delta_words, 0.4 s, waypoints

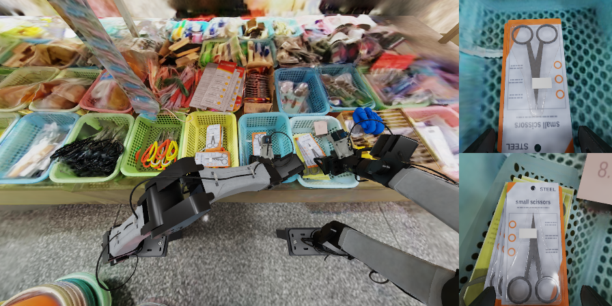R 377 492 238, -15 76 63, 93 -10 35, 75. L 139 540 258, 5 68 73, 100 -6 -1, 76. Camera 575, -1 89 46, 100 1 0

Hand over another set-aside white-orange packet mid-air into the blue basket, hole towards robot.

R left 2 down 16 tipnear 1 tipleft 1 close 1 L right 1 up 17 away 1 tipaway 1 tipright 2 close 1
